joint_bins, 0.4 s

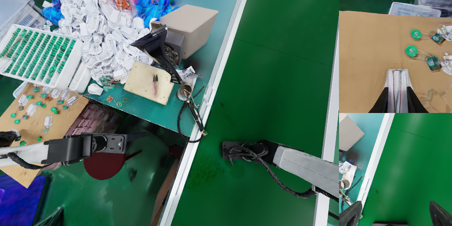R joints -12 78 98 -84 -7 -10, 276 -350 306, 44 3 -90, 0 -100 -3, 94. L joints 98 155 103 3 27 22, -2 921 -86, 38 64 -67, 89 -45 7, 26. Camera 74 4 442, 17 3 -99, 5 -100 -2

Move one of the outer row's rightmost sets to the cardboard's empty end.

128 128 128 128 128 128 255 125 139 150 127 87 92 0
